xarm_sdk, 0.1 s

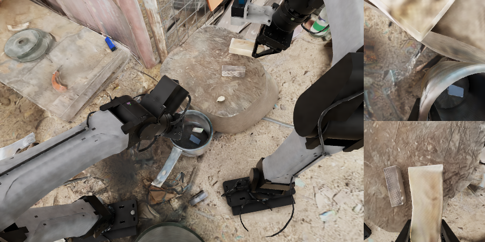R 329 -277 235, 17 22 -96, 84 -54 3, 37. L 216 -18 106, 32 -23 -92, -45 -89 7, 11. Camera -12 -33 643, 40 -2 -92, -18 -98 -5
right.set_servo_cartesian([329.0, -277.3, 235.1, 178.3, -16.4, 58.0])
right.set_gripper_position(330)
left.set_servo_cartesian([216.1, -17.5, 106.2, 175.7, -22.8, -25.4])
left.set_gripper_position(102)

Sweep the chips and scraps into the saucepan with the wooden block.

right.set_servo_cartesian([323.9, -278.6, 218.9, 183.3, -16.1, 56.7])
right.set_gripper_position(0)
left.set_servo_cartesian([212.7, -17.5, 110.1, 177.5, -24.6, -25.1])
left.set_gripper_position(0)
